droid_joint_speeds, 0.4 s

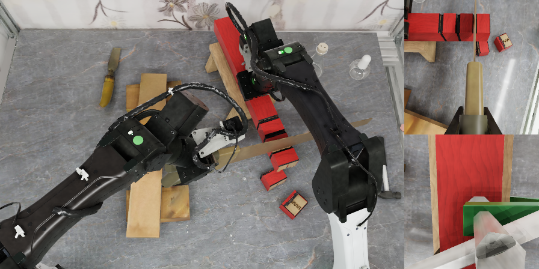R joints 21 130 122 -62 1 2, 487 -117 124, 31 11 -94, 33 -94 0, 50. L joints -45 94 89 -54 15 22, 266 -10 220, 17 -51 -84, -94 -33 1, 24. Camera -1 -1 958, 40 1 -92, 1 -100 -1

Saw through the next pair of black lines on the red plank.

[0.00, 0.00, 0.01, 0.00, 0.00, 0.00, 0.91, 0.08, -0.19, -0.21, -0.29, 0.07, 0.25, 1.00]
